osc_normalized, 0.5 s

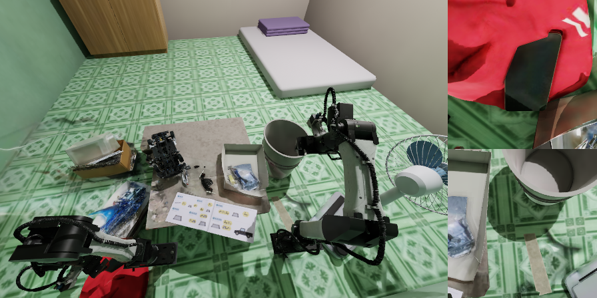R 276 -355 313, 47 2 -88, -2 -100 -3, 94. L 5 553 -35, 1 -1 -100, 58 82 0, 94. Camera -117 8 849, 62 -4 -79, -8 -100 -1

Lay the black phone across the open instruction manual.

[0.000, 0.000, 0.000, 0.000, 0.000, 0.000, -1.00, 0.147, -0.048, -0.247, -0.066, 0.051, -0.039, -1.00]
